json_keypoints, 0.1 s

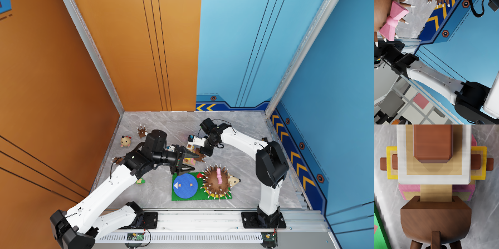R 329 -26 102, 8 33 -94, 96 -27 -1, 7. L 162 30 305, 3 -93 -38, 56 -30 78, 56. Camera -124 56 884, 65 0 -76, 0 -100 -1
{"right": {"points": [318.9, -65.5, 214.7, 316.2, -22.1, 102.0, 341.9, -29.4, 101.8]}, "left": {"points": [158.3, 140.9, 350.5, 183.5, 18.6, 334.6, 141.3, 41.1, 275.7]}}

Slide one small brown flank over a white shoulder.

{"right": {"points": [319.4, -62.1, 212.3, 320.7, -20.0, 99.5, 339.9, -25.4, 99.5]}, "left": {"points": [158.5, 140.9, 350.4, 183.4, 18.8, 334.2, 141.6, 41.0, 276.0]}}
